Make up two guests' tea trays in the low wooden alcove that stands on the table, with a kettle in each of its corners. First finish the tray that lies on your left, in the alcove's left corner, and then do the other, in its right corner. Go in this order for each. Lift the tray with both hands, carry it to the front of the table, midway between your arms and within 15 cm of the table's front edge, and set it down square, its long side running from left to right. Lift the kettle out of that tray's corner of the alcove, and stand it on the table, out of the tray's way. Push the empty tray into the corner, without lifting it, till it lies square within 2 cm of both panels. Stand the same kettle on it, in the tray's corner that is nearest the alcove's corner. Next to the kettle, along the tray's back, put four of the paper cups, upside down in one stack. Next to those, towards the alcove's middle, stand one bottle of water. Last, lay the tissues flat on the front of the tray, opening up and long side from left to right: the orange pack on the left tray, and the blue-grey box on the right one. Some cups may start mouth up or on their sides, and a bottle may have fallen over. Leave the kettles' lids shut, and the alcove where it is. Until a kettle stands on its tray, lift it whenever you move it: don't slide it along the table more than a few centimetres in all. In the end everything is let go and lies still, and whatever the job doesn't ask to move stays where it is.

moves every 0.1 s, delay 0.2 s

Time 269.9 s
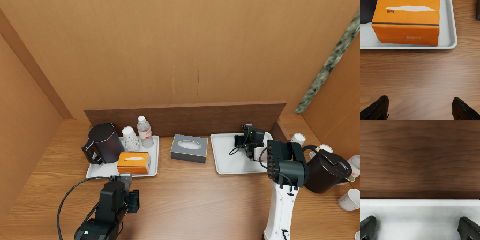C548 R587707409498553585600501502070 L449673320499570571600500502054

R500502499
R501502499
R501502499
R500502499
R500502499
R500502499
R500502499
R501502499
R502488491
R503474482
R507464474501505499500
R508454472505509498500
R515451473509515498472
R521452472511519498472
R525458470510522498486
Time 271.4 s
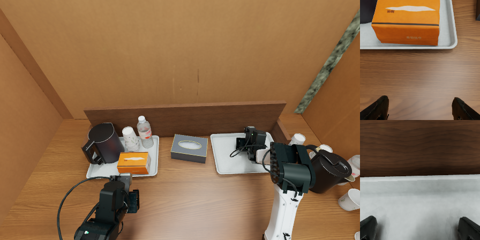C548 R590702400506555583600498494056 L449673320499570571600500502054

R527463468509523498500
R528464468510523498500
R528463467511523498500
R528463466511524498500
